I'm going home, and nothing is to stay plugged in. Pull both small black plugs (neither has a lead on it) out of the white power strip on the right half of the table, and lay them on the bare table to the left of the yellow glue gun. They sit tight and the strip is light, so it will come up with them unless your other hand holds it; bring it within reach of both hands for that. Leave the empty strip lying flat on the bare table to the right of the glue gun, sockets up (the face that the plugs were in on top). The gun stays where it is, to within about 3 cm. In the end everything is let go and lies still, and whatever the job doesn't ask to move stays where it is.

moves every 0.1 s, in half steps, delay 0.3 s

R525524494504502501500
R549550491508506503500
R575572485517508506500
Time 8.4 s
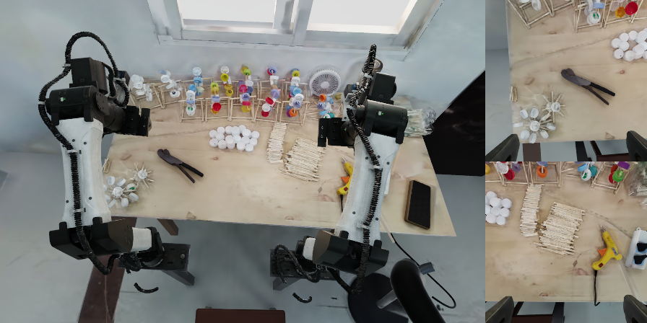C561 R568659355502590544600501494094 L433657364505588547599499490094

R581568491531506504500
R585564500542504500500
R588562508550502495500
R593562515555502488500
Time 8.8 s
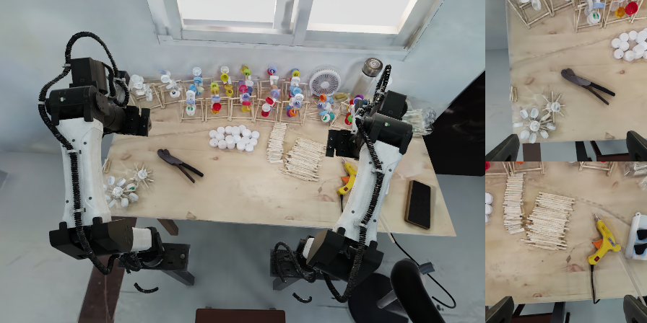C561 R577672351503591542599504484094 L433657364505588547599499490094

R600562518558504484500
R600554520557502476500
R602544522556502470500
R598536524552500464500
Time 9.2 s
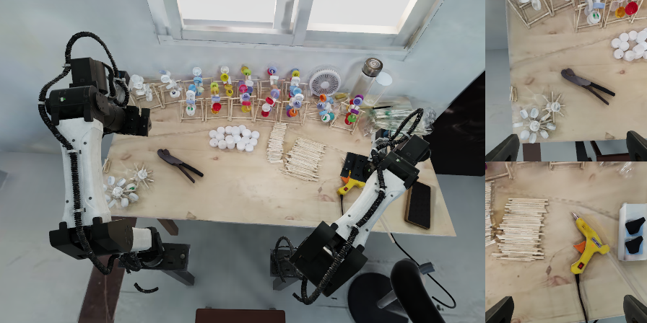C561 R592690345505584554596511473094 L433657364505588547599499490094

R594538523548500465500
R590544520540498466485
R587546518536498467485
R575534518530496468483
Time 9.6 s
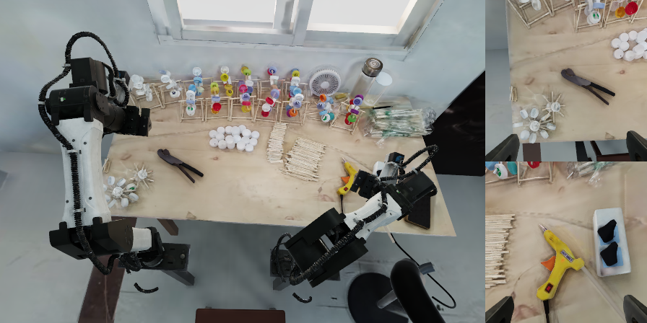C561 R606704343516572568593511466094 L433657364505588547599499490094

R563522517524496468490
R543494518520494471495
R529480518517492477500
R514476514512492484500
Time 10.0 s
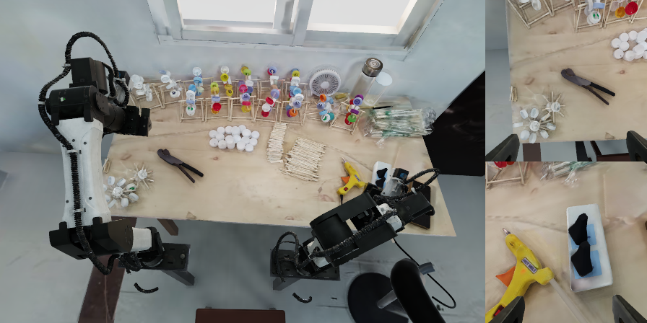C561 R617718343524563574592508463073 L433657364505588547599499490094

R508482511509492489500
R501490508505492493500
R501492506505494495500
R499492506505494495500
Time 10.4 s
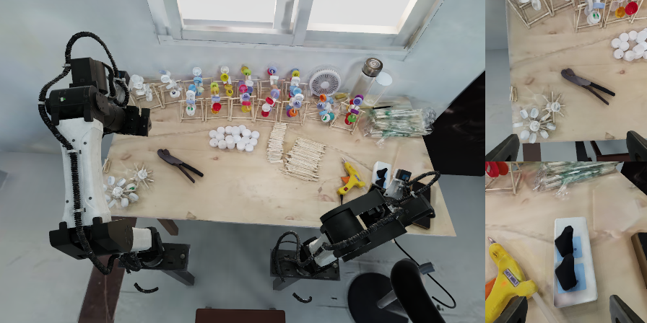C561 R621718344529557577593502463070 L433657364505588547599499490094

R499492506505494495500
R499494506506494497500
R499494506506494497500
R497494507504494497500
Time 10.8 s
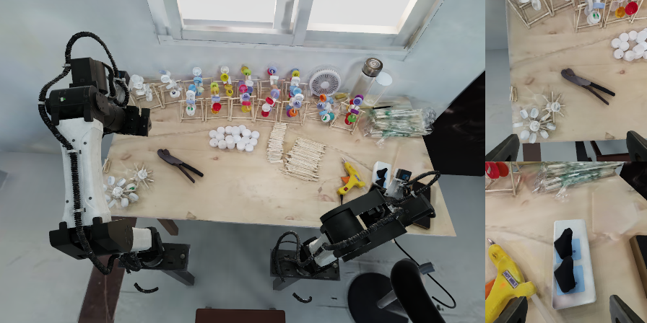C561 R621717344530556577593501463070 L433657364505588547599499490094

R497496505504494497500
R497496505504494497500
R497496505504494497500
R497496505504494497500
R497496505504494497500
R499496504504494497500
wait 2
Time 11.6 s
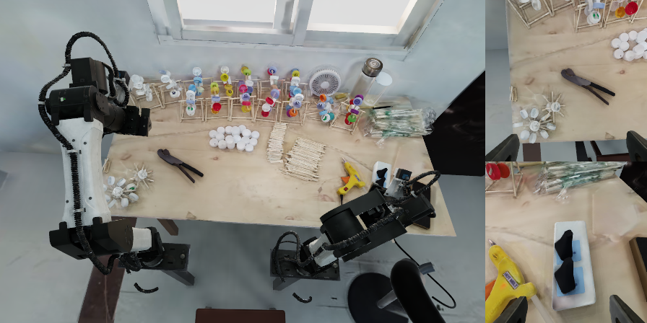C561 R621717344529555578593501464070 L433657364505588547599499490094

hold
hold
hold
hold
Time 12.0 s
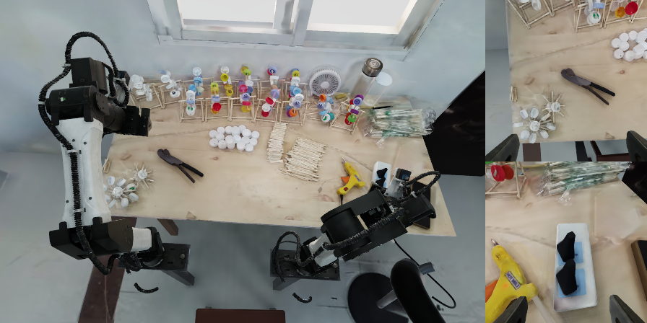C561 R621717345528554579594500466070 L433657364505588547599499490094

R507516505
R511534509
R516550510
R516550512
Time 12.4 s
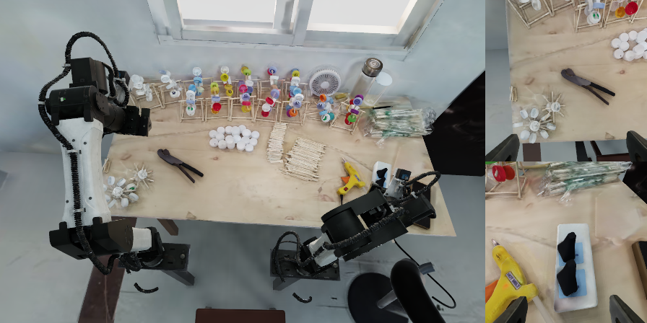C561 R621717345528554579594500466070 L433657364505588547599499490094

R516544514
R516540514
R514522512
R507506509
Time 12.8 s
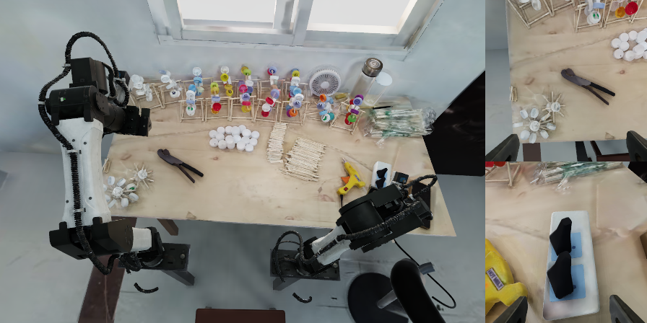C561 R623726346527555579594502466070 L433657364505588547599499490094

R505494507
R501496506
R499498504
R497500505
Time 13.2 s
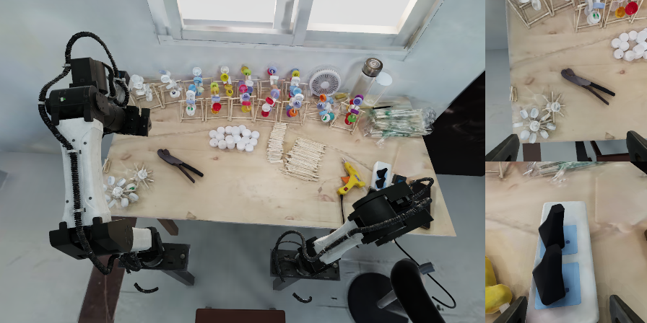C561 R625730346528554579594501466070 L433657364505588547599499490094

R497502505
R497500505
R497500505
R497502505
R497502505
R497502505
R497502505
R497502505
R496502503
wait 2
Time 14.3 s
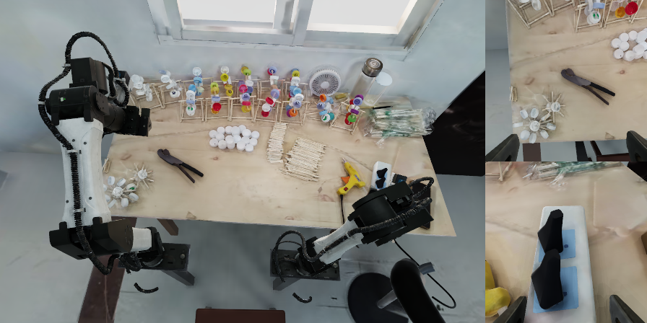C561 R625729347528553580594500467070 L433657364505588547599499490094

hold
R500502498498504502460
R500502498498504502460
R500500498500504502460
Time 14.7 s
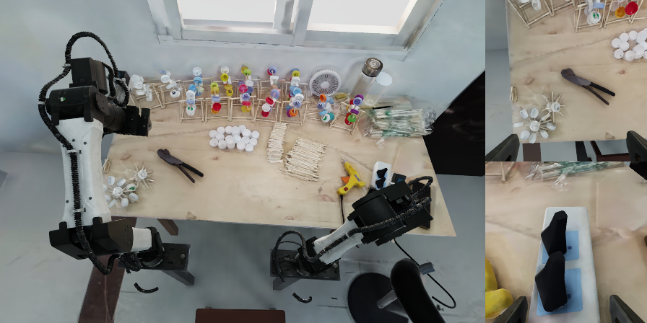C561 R625729347528553580595500467070 L433657364505588547599499490094

R500500498500502502460
R500500498498502500460
hold
R498478498
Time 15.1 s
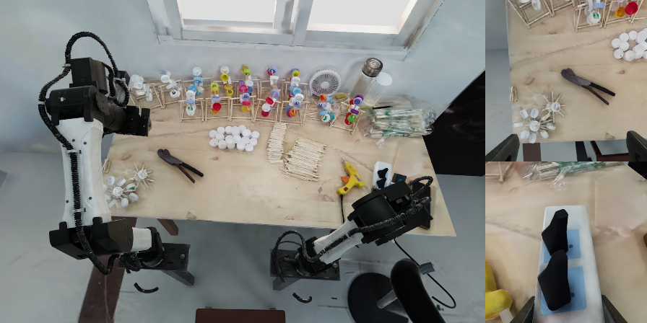C561 R625729347528553580594500466051 L433657364505588547599499490094

R496454499
R464426505500490500490
R435402511504476499490
R392412521510454497490
R354440525512436498490
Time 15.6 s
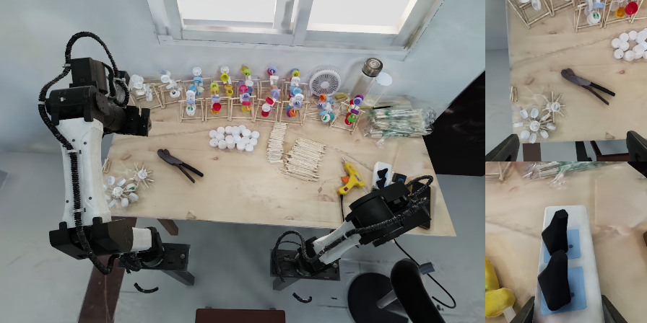C561 R624728347528555578594501465051 L433657364505588547599499490094

R324476527510420503490
R310490525511412505490
R310484525516404500490 L534518499503510495500
R311476523520402497490 L568538498507522493500
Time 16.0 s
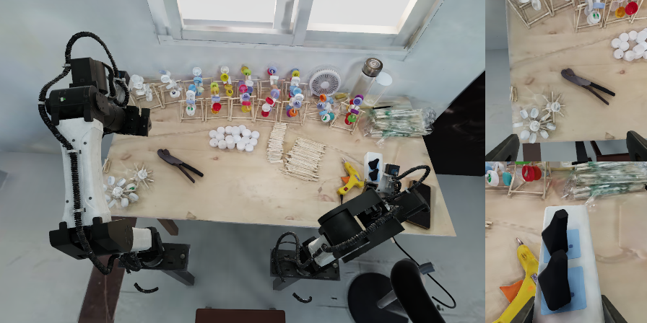C561 R611717350515553584598499483051 L433657364505588547599499490094

R311472521524400499490 L613558496514544484500
R312470516524400501490 L639558500525558476500
R318470516525402503490 L655554508534572467500
R327468516523406505490 L666550515541584460500
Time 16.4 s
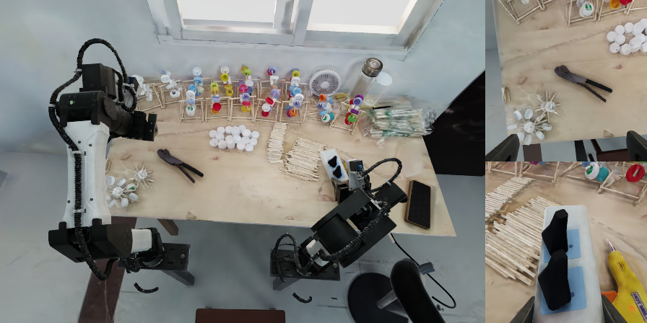C561 R583719354476552582596501528051 L438664363509590543599498483094

R337470517523414507490 L670546518544594455500
R343470516521422509490 L674542518546600451500
R353474517518436512490 L678538515549602449491
R361476520516444512490 L680540515547602447491
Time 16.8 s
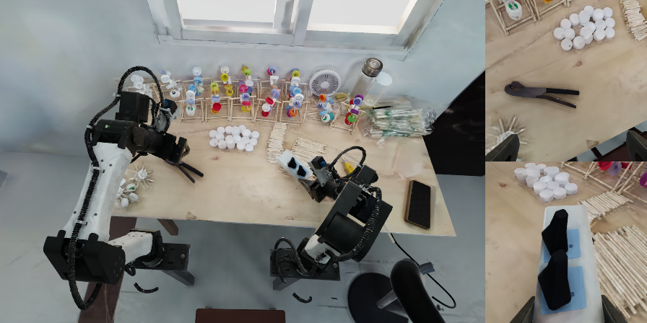C561 R554719357440549562570496571051 L460679360536584541586487451094

R392472525516460512490 L673548510543594449469
R417470530514472512490 L665546507541584450473
R456468529512488512490 L634528505536564456473
R479466525510494513490 L610512505533548463486
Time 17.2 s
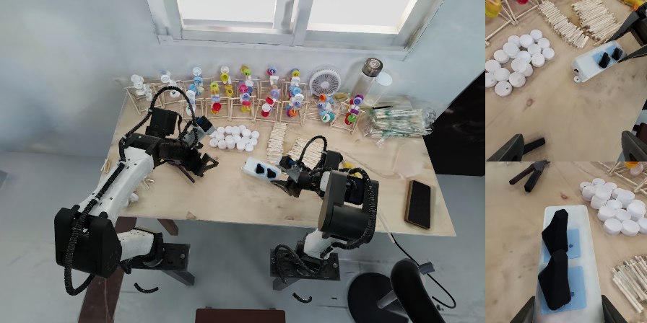C561 R530721357421548538540494592051 L484694360568569525551481416079

R493468519508498511490 L570488506526530472493
R494472515506498511490 L541478502519520479500
R493472511503496510490 L522478499512514484500
R493474509503496510490 L515484494507512489500
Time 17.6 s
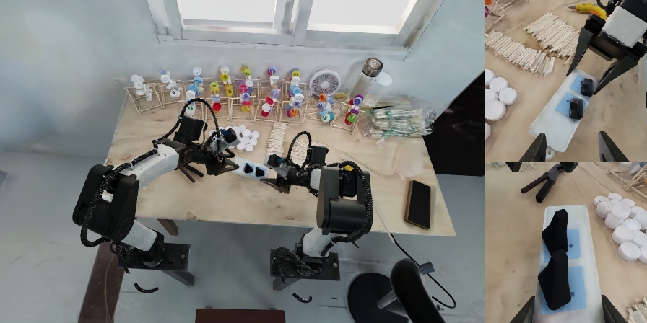C561 R522721359418546533533491594051 L502704361582556510522484404045

R493474509503496510490 L513490492505510489500
R493474509503496510490 L511492490503510492500
R493474509503496510490 L511492490503510492500
R493474509503496510490 L510496488501510492500
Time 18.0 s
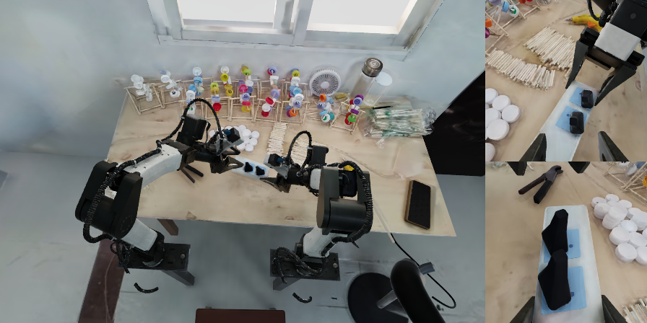C561 R523721360418545534534490594051 L504702362585552510519489402045

R493474509503496510490 L510496488501510492500
R493474509503494510490 L509496489499510494500
R493474509505494509490 L508496487499508494500
R493474509505494509490 L508498487499508494500
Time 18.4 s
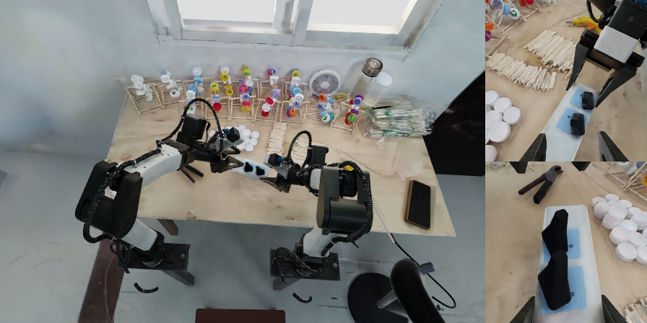C561 R523721360418545534534491594051 L505702362585551511518490402045

R493474507505494509490 L508498487499508494500
R493474507505494509490 L508498487499508494500
R493474507505494509490 L508498487499508494500
R493476507505494509490 L509498489499508494500
R493476507505494509490 L509498489499508494500
R493476505503494510490 L509498489499508494500
R493478505503496510490 L507498489499508494500
R493478505503496510490 L507498489499508496500
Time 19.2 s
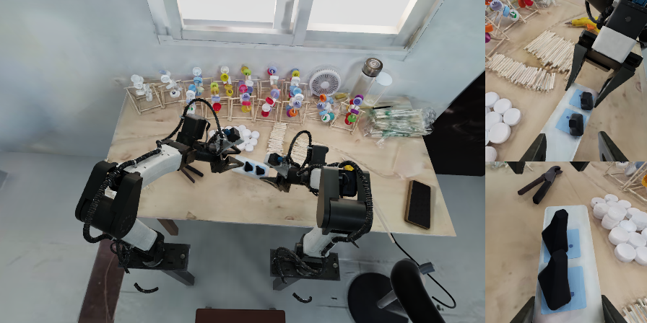C561 R523720360418545534534491594051 L505702362586550511518491402045

R492478503503496510490 L507500491499506496500
R492478503503494510490 L507500491499506496500
R492478503503494510490 L507500491499506496500
R492478503503494510490 L507500491497506496500
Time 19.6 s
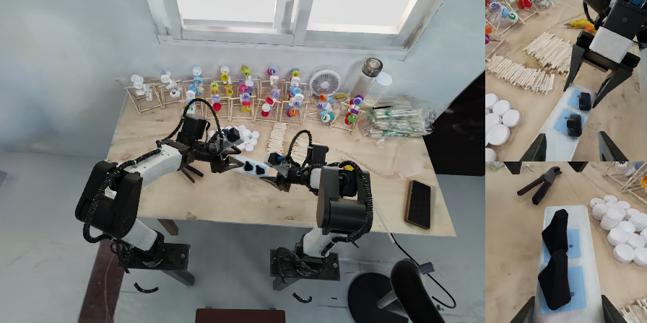C561 R523720360418545534534490594051 L505701362586550510517491402045

R492480503503496510490 L507500491499506496500
R496490501501498504490 L517518492495508493500
R502502498500500498490 L529536492492508489500
R502504500 L535548491492508487500
L537544493492508487500
L534526499498506488500
L535514503502504488500
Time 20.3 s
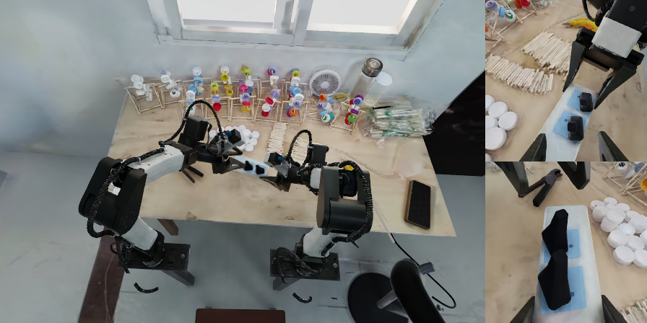C561 R522720360417544534533490594051 L507705362587549508515489402045

L524504501501504490500
L516500498499502492500
L510496499499502494500
L507498495
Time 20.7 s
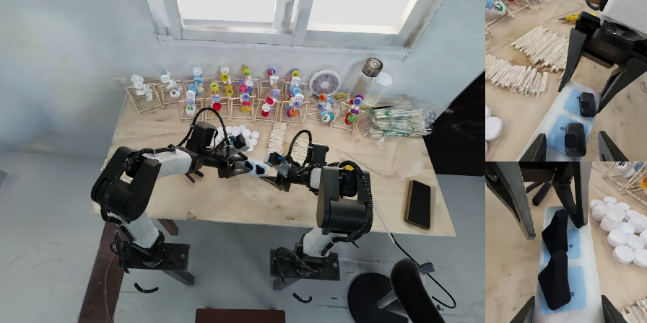C561 R522720360417545534534490594051 L511712362588547506513487402045

L507500493
L505502493
L505502491495504497500
L505502491495504497500
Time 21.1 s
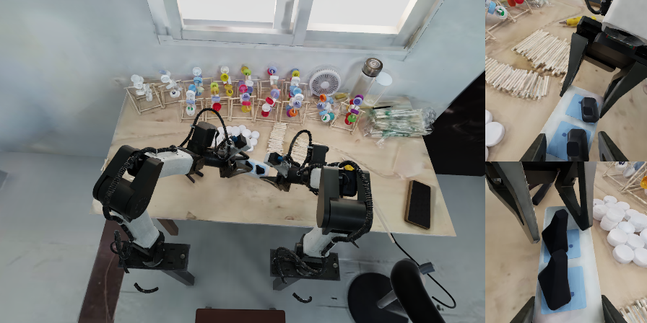C561 R523720360418545534534490594051 L512711362589545507513488402045

L505502491495504497500
L505502491495504497500
L505502491495504497500
L505502493
L503502493
L503500495
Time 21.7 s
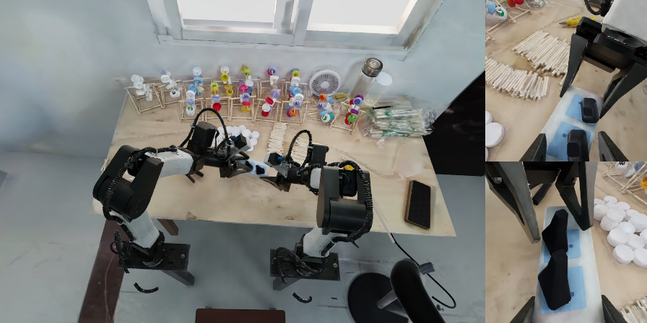C561 R523720360417545534533490594051 L512711362589545506513488402045

L503500495
hold
hold
hold
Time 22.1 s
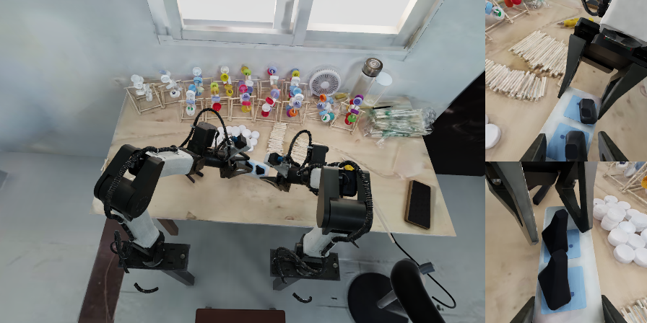C561 R523720360417545534533490594051 L512712362590544505512487402045

hold
L500500498498500500460
L500500500500500500460
L500500500500500500476
L500500500500500500486
L500500500500500502486
L500500502500500502486
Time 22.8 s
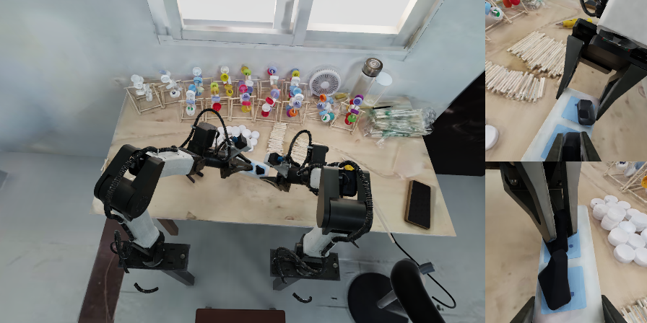C561 R523720360417545534534490594051 L512712361590544504512486402015

L488482504
L477462505
L465442509
L457422508
R505502505 L450408515
R511508507503504493490 L446398520
R519518505501508490490 L430408532504494497490
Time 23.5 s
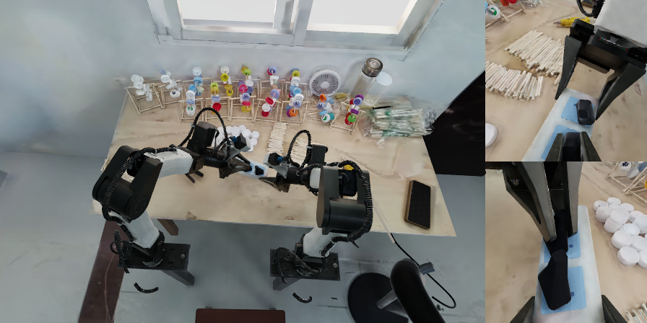C561 R521719359416543532532492594051 L511710360589545502510486402015

R527528506498512484490 L415418542506492499490
R533538505495516480490 L387462560507490505490
R541548506495520477490 L364504580508486515490
R551558505490524473490 L342552597506482525490
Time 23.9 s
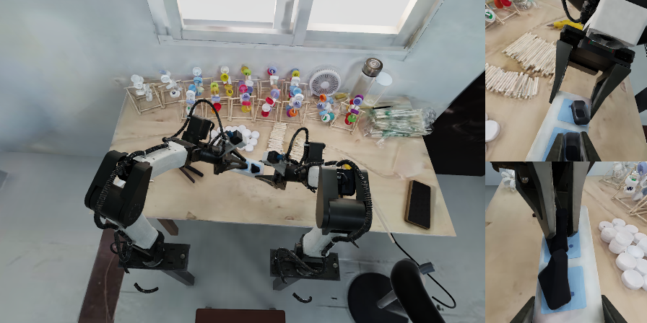C561 R517714359410535527526491596051 L508704359589546497505483402015

R548550499489522479490 L334602594500480540490
R517528490492508489490 L411628527493502537490
R501520482491502495490 L467622493494512531490
R499516482492502499490 L488588490499510522490
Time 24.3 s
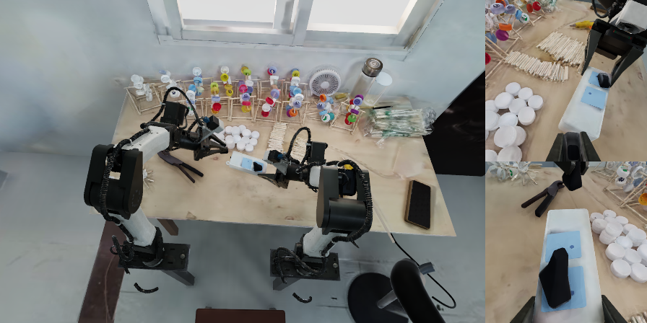C561 R521717362415541534532488594051 L489704374588547507514488402014

R497514482492500499490 L495570493503506518490
R497514482492500501490 L497556494504504514490
R497514482492500501490 L493550497503502510490
R497512482494500501490 L492536499501502508490
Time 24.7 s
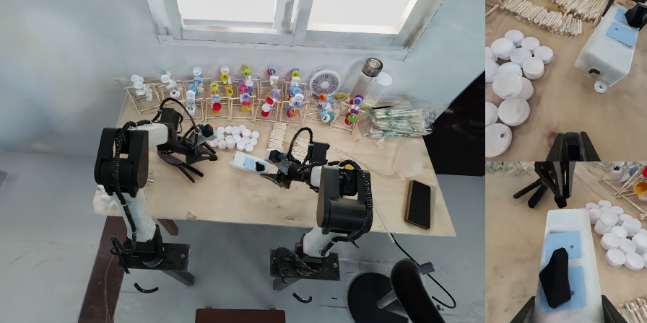C561 R523718363417544536534488593051 L482721376582557503514484402014

R497512482494500501490 L492524499501502508490
R497512482494500501490 L492514497501502508490
R497512482494500501490 L492508497501502508490
R497512482494500501490 L491508495499502506490
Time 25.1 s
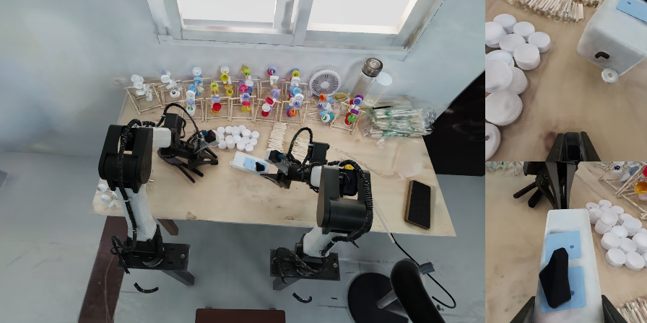C561 R523718363417544535534488593051 L483728375581559502513486402014

R498510486 L491508493499502506490
R499504492 L491508493499500506490
L491508493499500506490
L491508493499500506490
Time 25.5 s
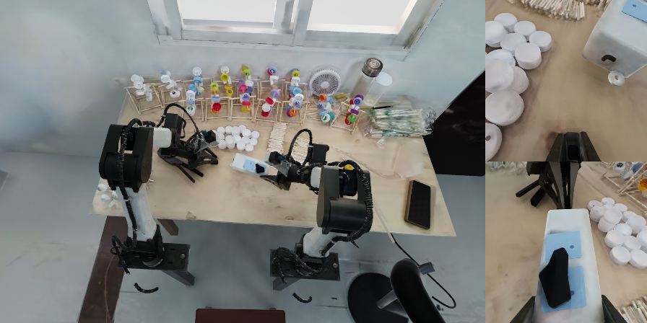C561 R523719361417544535534489594051 L483728376581559503513486402014

L491508495497500507490
L491506495497500507490
L491506493497500507490
L491506493497500507490
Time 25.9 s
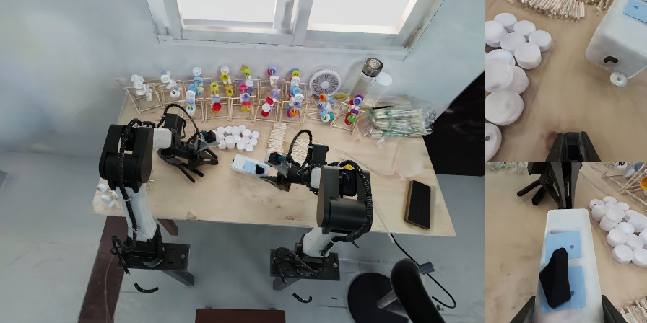C561 R523720361417545534534490594051 L483728376581559503513487402014

L491506493497500507490
L491506493497500507490
L491506495497500507490
L491506495497500507490
L493504495
L493504495
L493504495
L493504495
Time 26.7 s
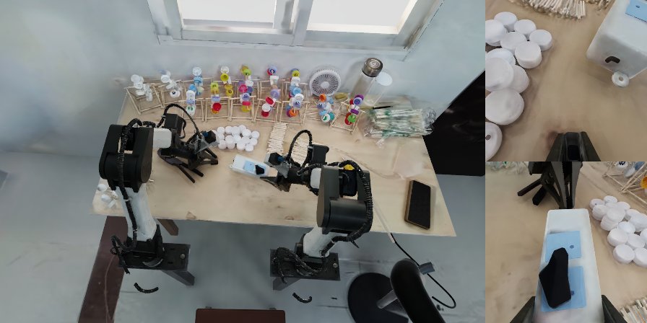C561 R523720360417545534534490594050 L483728376581559503513487402014

L493504495
L493504495
L493504495
L493504495
R500500500 L493504497497500505532
L493504497497500505532
L490474497498500502524
L486440502
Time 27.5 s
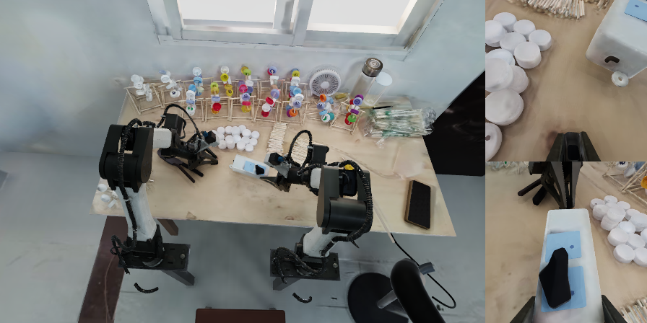C561 R523720360417545534534491594050 L482728376580560503513488402018

L515404492505502489500
L540372484510500482500
L583362462510500472500
L615366439503500463500
